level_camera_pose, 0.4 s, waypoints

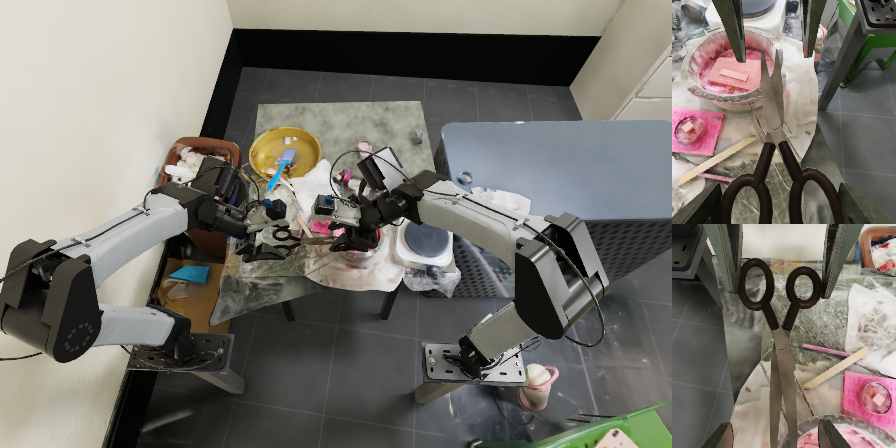R -5 685 383, -69 72 -3, -5 0 100, 50. L -116 695 379, 77 64 -3, -3 0 -100, 73. Camera 821, 0 86 52, 100 0 0
R499671346431572497495500600050 L471674345577564497497500400073

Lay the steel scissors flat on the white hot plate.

R492675345431572495496502600050 L472673344578563496496499400032
